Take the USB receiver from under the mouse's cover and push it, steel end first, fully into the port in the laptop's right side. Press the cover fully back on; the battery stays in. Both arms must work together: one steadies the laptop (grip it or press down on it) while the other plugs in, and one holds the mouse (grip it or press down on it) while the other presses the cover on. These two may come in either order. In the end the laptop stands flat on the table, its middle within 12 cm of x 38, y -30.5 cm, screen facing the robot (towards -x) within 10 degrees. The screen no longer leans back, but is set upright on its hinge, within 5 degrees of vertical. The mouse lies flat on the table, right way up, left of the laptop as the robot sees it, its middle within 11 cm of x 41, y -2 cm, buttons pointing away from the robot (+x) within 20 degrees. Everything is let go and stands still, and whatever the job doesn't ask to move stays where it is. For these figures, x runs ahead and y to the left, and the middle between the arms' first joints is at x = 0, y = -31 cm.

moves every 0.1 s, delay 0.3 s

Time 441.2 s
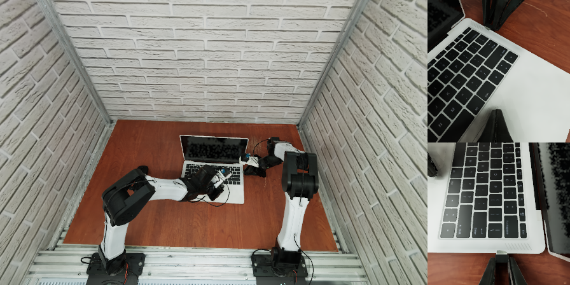C550 R545715382434575503506500600013 L517711363562568538553499415000

R503501509505501499500 L496511496
R503501509505501499500 L496510496
R503501509505501499500 L496510496
R503501509505501499500 L496511496
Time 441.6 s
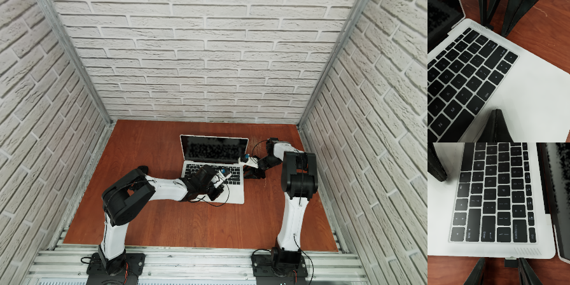C550 R543715380433575500505505600035 L517711363562568538553499415000

R503501509505501499500 L496510496
R503501509505501499500 L496511496
R503501509505501499500 L496510496
R510498509505501499500 L496511496
R516494509505501499500 L496511496
R523490507505501499500 L496500496
R529485507504503499500 L496490496
R535475502503505499500 L495480495
R541466498503507499500 L493471494
R543458495505508499500 L486463488
R542449499509507498500 L482454485503500497500
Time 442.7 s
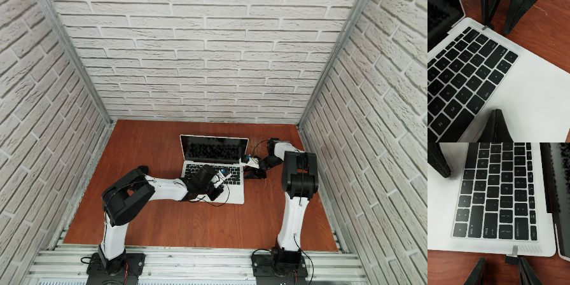C550 R545714379433574498502504600035 L516711362561570537553499415000

R541444500512507497500 L478446483506500494500
R540445499511507496500 L482437486509501490500
R533458504511506496500 L488429491513501486500
R525469509512504496500 L493422496516501483500
